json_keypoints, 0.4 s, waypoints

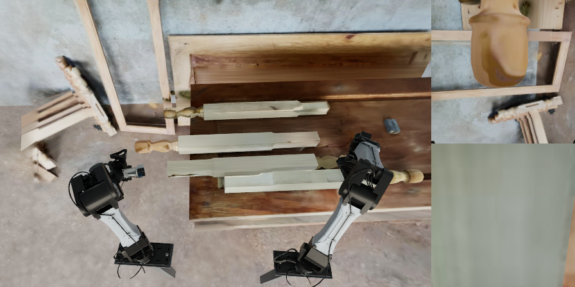R 367 -538 52, -4 -21 -98, -99 -11 7, 66. L 377 457 70, 94 -6 -34, -35 -3 -94, 94. Camera -140 39 999, 56 2 -83, 6 -100 2
{"right": {"points": [372.3, -513.1, 168.7, 409.6, -533.8, 48.7, 324.4, -543.0, 54.5]}, "left": {"points": [264.7, 464.7, 111.2, 357.4, 455.4, 16.7, 396.8, 459.1, 123.3]}}

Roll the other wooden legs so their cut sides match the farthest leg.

{"right": {"points": [337.4, -522.5, 171.7, 386.0, -540.8, 61.2, 342.3, -545.9, 51.9]}, "left": {"points": [264.7, 464.8, 111.2, 357.3, 455.4, 16.4, 396.9, 459.1, 123.4]}}
